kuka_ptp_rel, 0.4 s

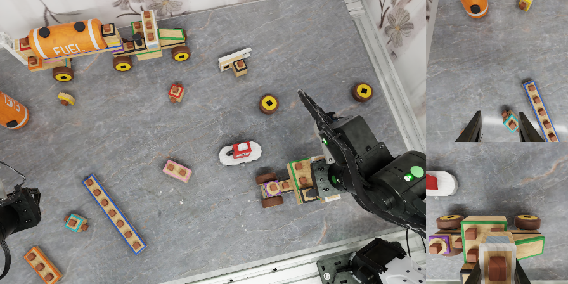R joints 19 67 52 -61 5 19, 218 -242 130, 24 0 -97, 0 -100 0, 31. L joints 11 70 53 -44 4 5, 296 359 155, 50 5 -87, 10 -99 0, 43. Camera 162 7 759, 26 -6 -96, -22 -98 0

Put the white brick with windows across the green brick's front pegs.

R: PTP_REL {A1 0.01, A2 -0.38, A3 -0.63, A4 0.78, A5 0.11, A6 0.23}
R: GRIP(0.0)
